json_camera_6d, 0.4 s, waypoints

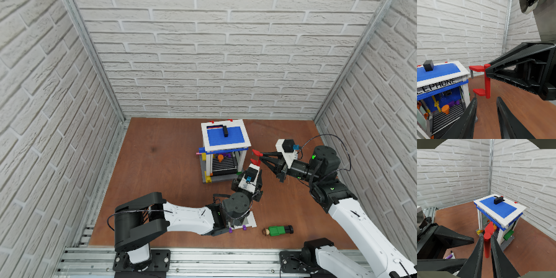R 193 64 716, -84 -30 46, 53 -67 52, 11. L 164 115 729, 46 -70 54, 89 35 -30, 31. Camera 897, 1 -62 -78
{"right": {"position": [0.193, 0.064, 0.716], "rotation": [-0.158, -0.677, -0.719, 0.525, -0.674, 0.520], "gripper": 0.011}, "left": {"position": [0.164, 0.115, 0.729], "rotation": [-0.026, -0.621, -0.784, 0.887, 0.347, -0.305], "gripper": 0.031}}

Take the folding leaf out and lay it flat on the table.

{"right": {"position": [0.193, 0.064, 0.716], "rotation": [-0.158, -0.677, -0.719, 0.526, -0.674, 0.520], "gripper": 0.000}, "left": {"position": [0.181, 0.089, 0.745], "rotation": [-0.051, -0.625, -0.779, 0.889, 0.326, -0.320], "gripper": 0.030}}
